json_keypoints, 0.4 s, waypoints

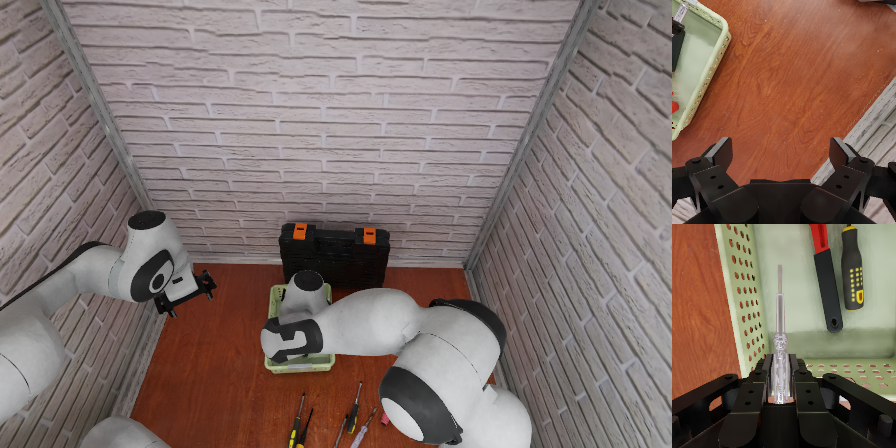R 359 88 136, -1 24 -97, -3 -97 -24, 13. L 370 326 314, 0 0 -100, -57 82 0, 85. Camera -121 -52 1157, 69 0 -73, 2 -100 1
{"right": {"points": [360.3, 59.9, 252.5, 359.6, 104.3, 139.8, 358.5, 72.4, 132.0]}, "left": {"points": [370.2, 325.2, 433.7, 340.1, 368.7, 313.9, 400.0, 282.5, 313.5]}}

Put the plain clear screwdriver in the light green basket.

{"right": {"points": [370.1, 63.1, 181.2, 367.5, 107.4, 69.2, 368.5, 87.8, 63.4]}, "left": {"points": [370.4, 325.1, 433.6, 340.1, 368.6, 313.9, 400.0, 282.4, 313.4]}}
